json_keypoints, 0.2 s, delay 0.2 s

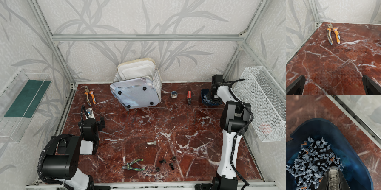R 546 -453 32, 32 -34 -88, -69 -72 3, 15. L 377 345 86, 88 28 -38, 27 -96 -7, 93. Camera -119 48 904, 64 -1 -77, -1 -100 0
{"right": {"points": [508.1, -411.7, 138.5, 558.1, -440.3, 31.8, 534.1, -465.2, 32.9]}, "left": {"points": [270.7, 312.0, 131.4, 391.9, 291.1, 81.8, 361.5, 399.4, 90.2]}}

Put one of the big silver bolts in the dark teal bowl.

{"right": {"points": [515.0, -408.8, 132.9, 564.3, -440.3, 27.7, 550.8, -455.0, 27.6]}, "left": {"points": [270.8, 312.0, 131.6, 392.0, 291.1, 82.0, 361.6, 399.4, 90.4]}}
